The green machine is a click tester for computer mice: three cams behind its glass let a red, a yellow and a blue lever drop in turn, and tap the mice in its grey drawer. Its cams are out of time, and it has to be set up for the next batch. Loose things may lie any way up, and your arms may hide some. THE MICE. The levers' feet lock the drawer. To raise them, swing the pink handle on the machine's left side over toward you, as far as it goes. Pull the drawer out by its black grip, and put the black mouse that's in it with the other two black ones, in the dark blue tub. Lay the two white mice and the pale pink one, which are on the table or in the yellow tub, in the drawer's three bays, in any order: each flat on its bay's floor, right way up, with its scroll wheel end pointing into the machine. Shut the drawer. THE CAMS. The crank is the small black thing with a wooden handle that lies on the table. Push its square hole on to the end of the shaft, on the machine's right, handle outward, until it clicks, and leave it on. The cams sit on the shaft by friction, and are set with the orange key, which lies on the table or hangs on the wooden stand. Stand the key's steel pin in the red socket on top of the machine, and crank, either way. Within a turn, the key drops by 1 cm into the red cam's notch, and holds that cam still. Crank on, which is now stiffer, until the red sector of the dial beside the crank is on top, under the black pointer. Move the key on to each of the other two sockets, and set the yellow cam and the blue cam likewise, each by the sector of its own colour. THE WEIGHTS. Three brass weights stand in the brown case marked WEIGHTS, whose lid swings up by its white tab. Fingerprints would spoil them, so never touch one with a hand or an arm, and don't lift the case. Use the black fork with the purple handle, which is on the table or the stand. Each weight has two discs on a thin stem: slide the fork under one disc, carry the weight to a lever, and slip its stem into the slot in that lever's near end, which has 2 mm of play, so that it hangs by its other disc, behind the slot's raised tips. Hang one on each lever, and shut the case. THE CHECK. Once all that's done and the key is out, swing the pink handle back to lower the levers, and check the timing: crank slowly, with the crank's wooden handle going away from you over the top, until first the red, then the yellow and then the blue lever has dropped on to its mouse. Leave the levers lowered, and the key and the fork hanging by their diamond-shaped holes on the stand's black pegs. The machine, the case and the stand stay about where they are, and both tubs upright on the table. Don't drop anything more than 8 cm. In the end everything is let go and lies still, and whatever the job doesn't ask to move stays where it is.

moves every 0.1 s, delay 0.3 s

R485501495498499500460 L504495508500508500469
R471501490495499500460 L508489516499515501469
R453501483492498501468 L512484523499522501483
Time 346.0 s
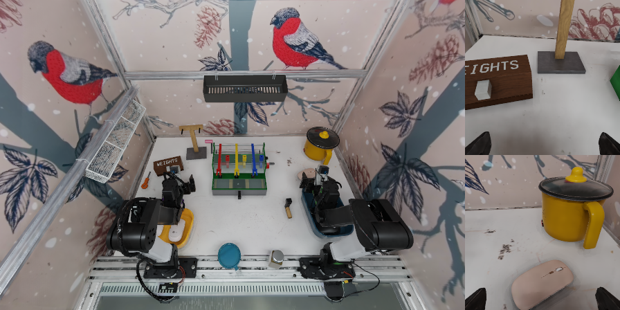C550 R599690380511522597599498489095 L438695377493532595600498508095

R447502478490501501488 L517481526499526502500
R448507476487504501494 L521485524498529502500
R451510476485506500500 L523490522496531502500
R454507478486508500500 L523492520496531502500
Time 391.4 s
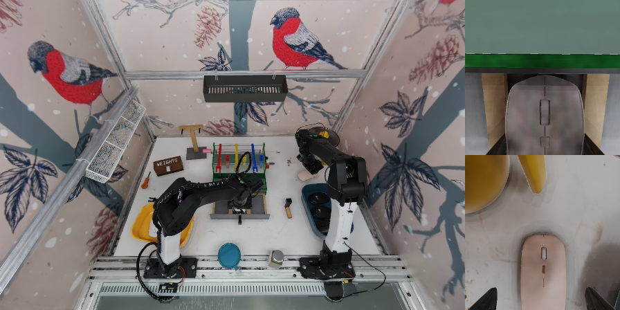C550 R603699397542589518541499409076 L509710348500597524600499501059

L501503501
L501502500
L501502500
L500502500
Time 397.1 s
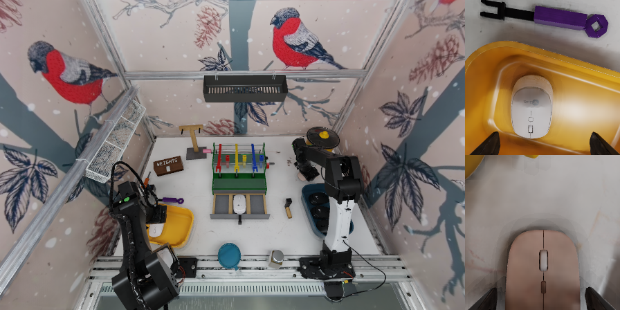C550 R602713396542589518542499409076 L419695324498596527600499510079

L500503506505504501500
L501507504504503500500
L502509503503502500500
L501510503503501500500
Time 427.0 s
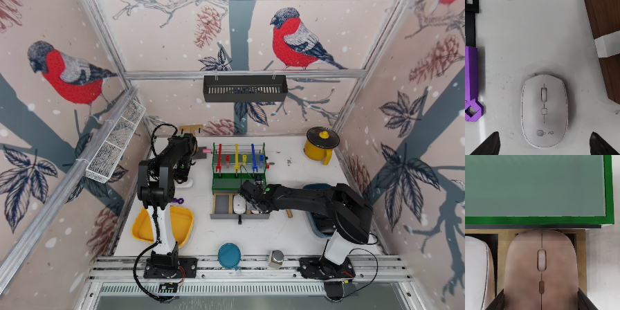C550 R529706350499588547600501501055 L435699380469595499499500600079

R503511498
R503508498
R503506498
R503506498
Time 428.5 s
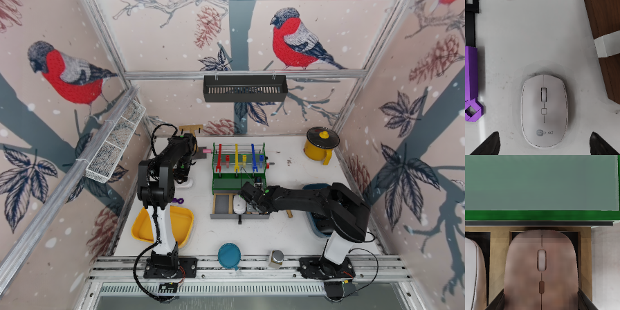C550 R529709350499589546600500501055 L435699380469595499499500600079

R501502499
R501502499
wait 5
R500500500499500500514 L500512501
R500500500499500500511 L500525501500499500500
R500500500499500500507 L500533501
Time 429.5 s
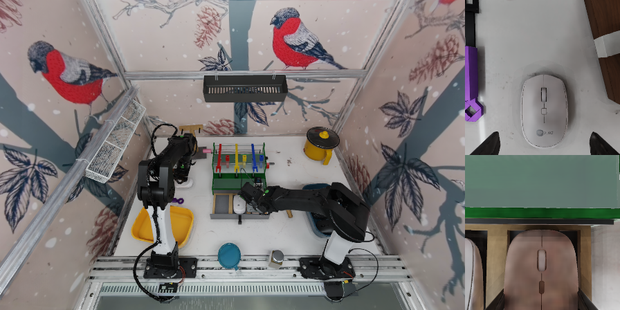C550 R529710350500589546600500502055 L435699380469595499499500600079

L500536500
R501485500502500500500 L500531502
R501470500504500500500 L500525503
R502456498505500500500 L500517503
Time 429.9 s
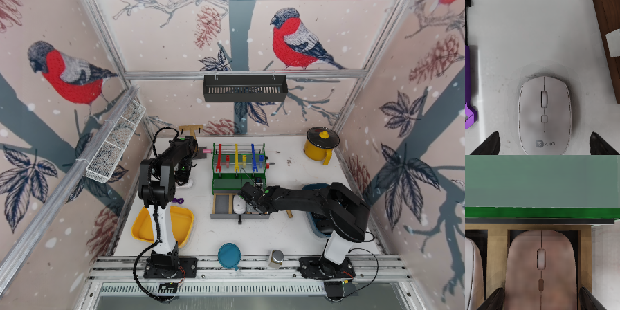C550 R529710350500589546600500502066 L435708380469595497499502600079

R501442499506500501500 L500511501
R502438497506500501500 L500507500
R518453491506499499500 L499505498
R534470484507499497500 L499505497
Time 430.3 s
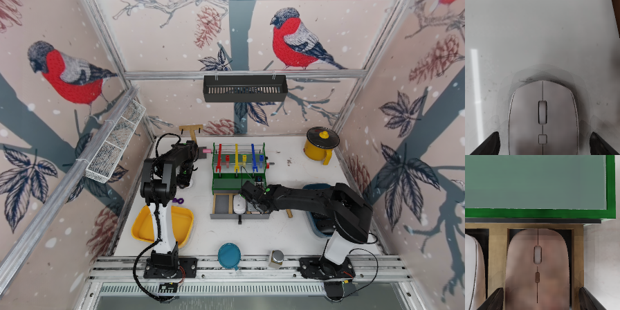C550 R529703350499588547600500502066 L435712381469595499499501600079

R542482482508499496500 L499505497
R546492482509498496500 L499505497
R544497485510498497500 L499505497
R543500487511497498500 L499505496
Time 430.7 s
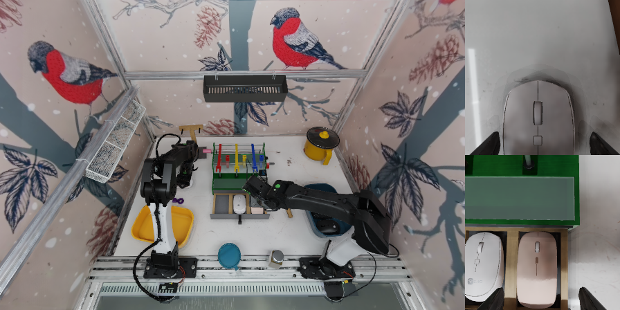C550 R537692345496585552600502503066 L435712381469595500499500600079

R541499491512498500500 L499505496
R540498493513497501500 L499504497
R539498494513498501500 L499503498
R526495498511499500500 L499502498
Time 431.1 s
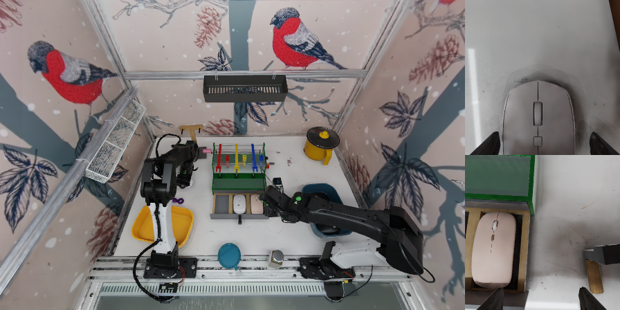C550 R550694339496583556600499507066 L435712381469595499499500600079

R522497499510499500500 L499502498
R520499500509499499500 L499502498
R524502498509499499500 L500502498
R521500499508499500500 L499503498
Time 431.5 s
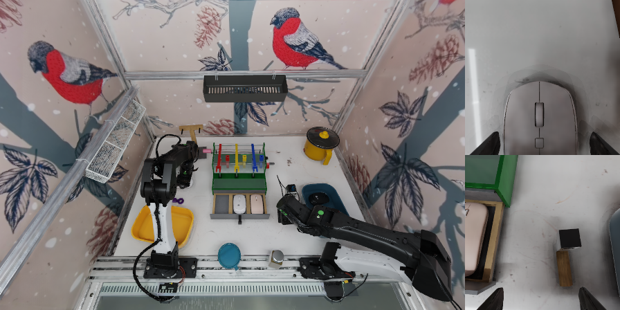C550 R561695336493577563599500510066 L435712381469595500499500600079

R515498501507500500500 L500502498
R508501503505500500500 L499502498
R503503505504500500500 L500502498
R501505506504500500500 L500502498
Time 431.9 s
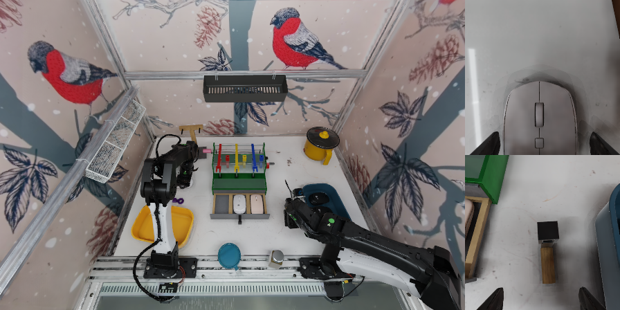C550 R567697335493574566599500511066 L435712381469595500499500600079

R500505506503500501500 L499502498
R499504506503500501500 L499502498
R499504507503500502500 L500502498
R497503505503500502500 L499502498
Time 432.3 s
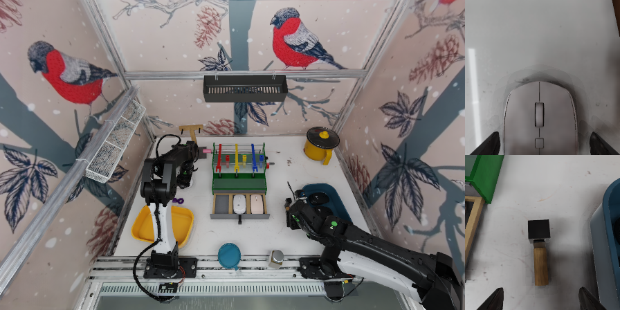C550 R568699335493574567599499512066 L435712381469595500499500600079

R497500504503500503500 L499502498
R496497503503500503500 L500502498
R497496503503500503500 L500502498
R497497502502500502500 L500502498
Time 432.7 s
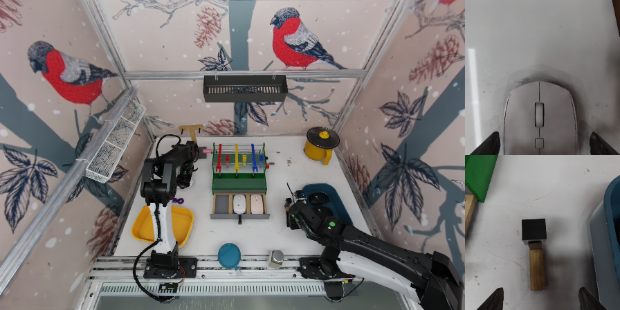C550 R568701337494573568599498511066 L435712381469595500499500600079

R498497502 L499502498
R498497502 L500502498
R498497502502500502500 L500502498
R497497502502500502500 L500501499
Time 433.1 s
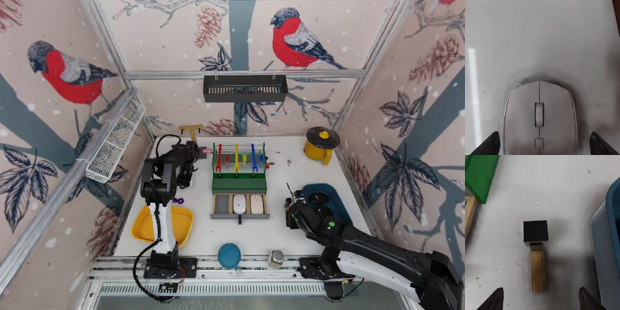C550 R568701337494573568599498511066 L435713381469595499499500600079

R497497502502500502500 L499502499
R497497502502500502500 L500501499
R498496502502500503500 L500501499
R498496502503500503500 L499501499
R498497502 L500501499
R498499501
R499498501
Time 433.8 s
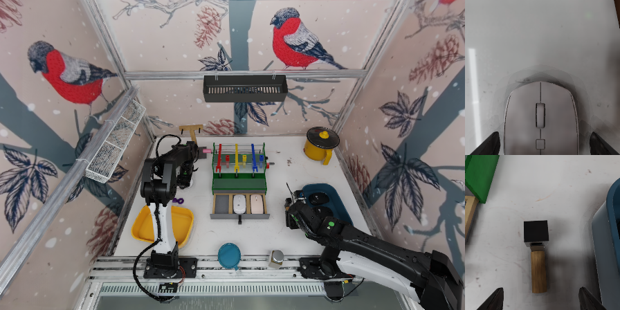C550 R568701337494573568599498511066 L435713381469595499498500600079

R499498501 L499501499
R499498501 L499501499
R499498501
R499498501
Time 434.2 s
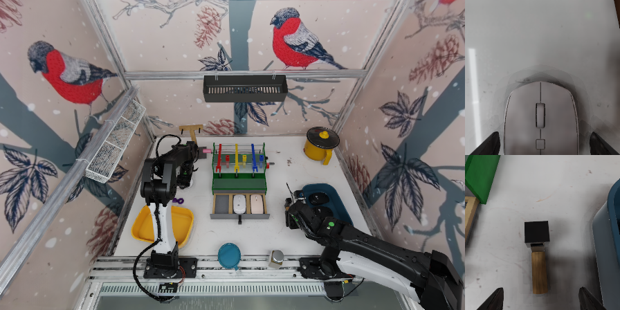C550 R568701337493573568599499511066 L435713380469595499498500600079

R499498501
R499498501
R499498501
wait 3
L500500500500499500493
L500500500500499500493
L501500500500499500486
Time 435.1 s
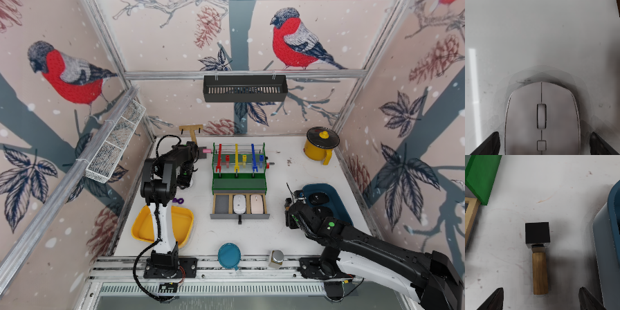C550 R568701337493572569599499511066 L435713380469595499498500600079

L500500500500500500486
L500500500500500500486
L500500500500500500486
L500500500500500500486
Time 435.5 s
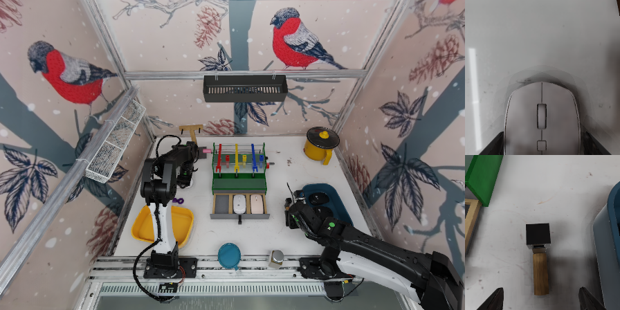C550 R568701337492572569599500511066 L435713380469595499498500600061

L500500500500500500486
L500500500500500500493
L500500499500500500493
L500500500500500500493
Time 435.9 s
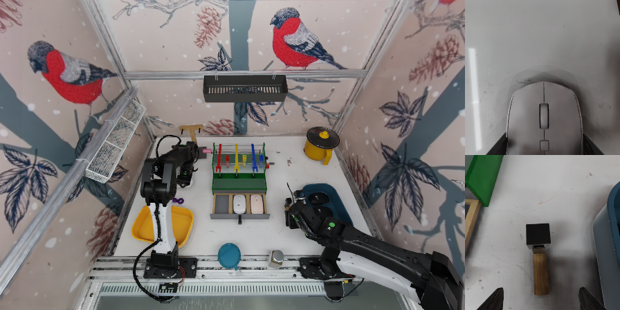C550 R568701337492572569599500511066 L435713380469595499498500600059

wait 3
L500486500
L500471500
L508454495501507501490
L516441491503514501490
L531445480505527503490
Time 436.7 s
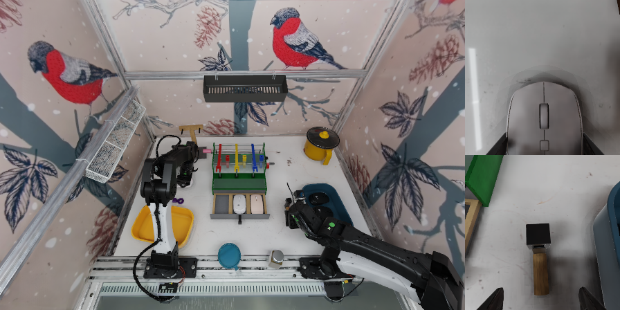C550 R568701337492572569599500511066 L435712380469595498498501600059

L541454473506538504490
L546469467506545505490
L546477473507548506490
L546479479509549505490
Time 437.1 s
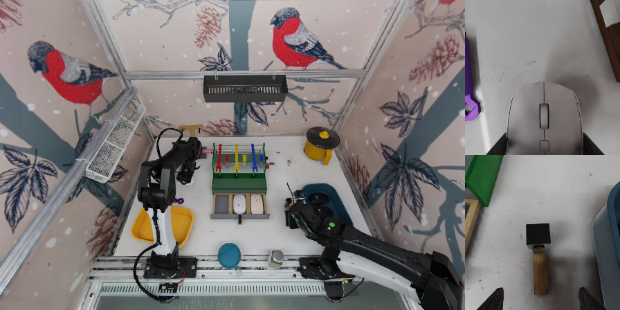C550 R568701337492572569599500511066 L443699375469595507518499598059

L548476483511549505490
L549475483511549504490
L550475482511549504490
L550476481511549504490
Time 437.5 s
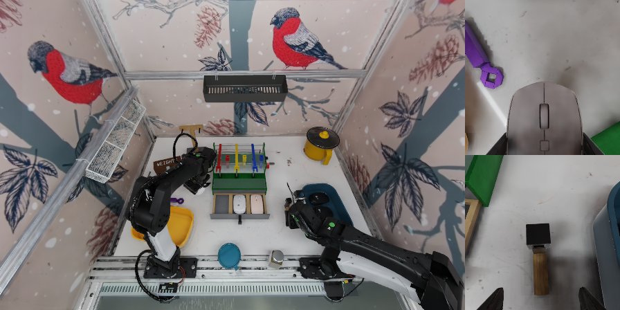C550 R568701337492572569599500511066 L459696362473593524563499578059

L550477480511549504490
L548483483511546503490
L546489486510543502490
L532503498509529501490
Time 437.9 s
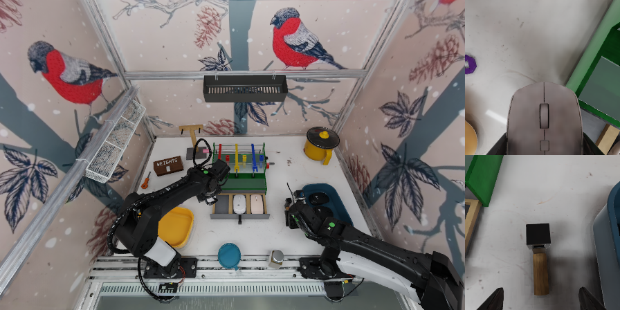C550 R568701337492572569599500511066 L477692351487590541595499531059

L521512508508518499490
L513507512507509497490
L512499513506505496490
L512492513506503495490
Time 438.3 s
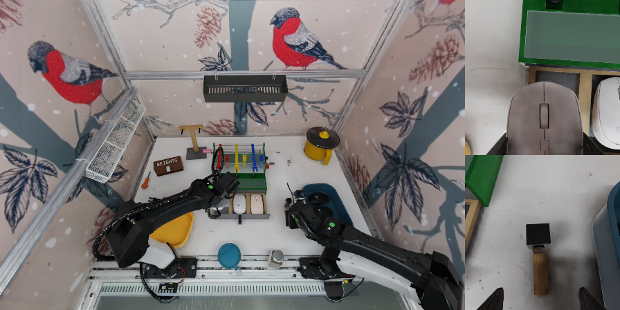C550 R568701337492572569599500511066 L485697346496589546600503503059

L510491511505502495490
L508492509504502496490
L507492508504502496490
L506492508503501497490
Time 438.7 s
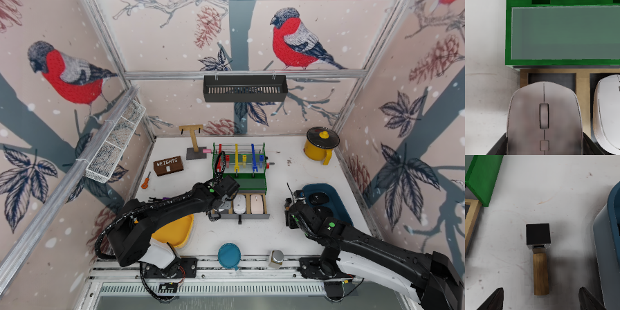C550 R568701337492572569599500511066 L486697347498588548600502500059

L506492507503501497490
L506492507503501497490
L506492507503501496490
L506492507503501496490
